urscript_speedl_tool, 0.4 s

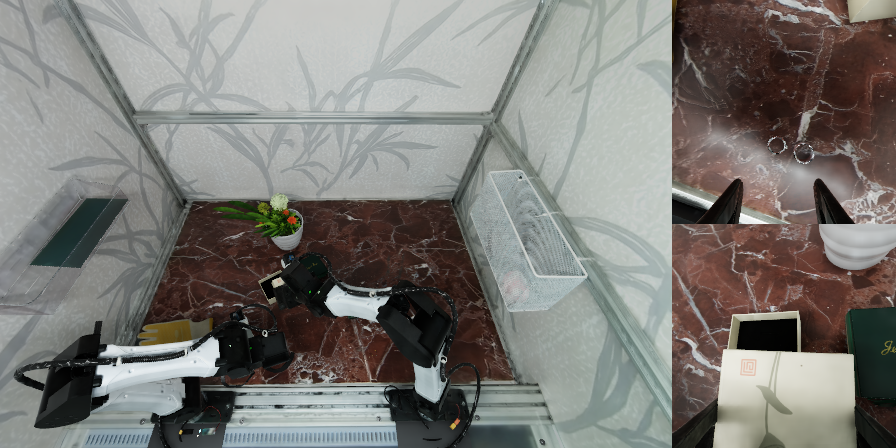R -137 829 420, -47 73 51, 84 17 52, 87. L -221 837 229, -13 93 35, 91 -3 40, 51. Camera 905, 0 77 63, 100 0 0

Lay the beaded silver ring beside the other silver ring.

speedl(in_tool([-0.003, -0.002, 0.027, -0.01, 0.00, 0.01]), a=5) # right
rq_move(29) # right
speedl(in_tool([-0.006, -0.004, -0.006, -0.10, 0.02, 0.20]), a=5) # left
rq_move(7) # left
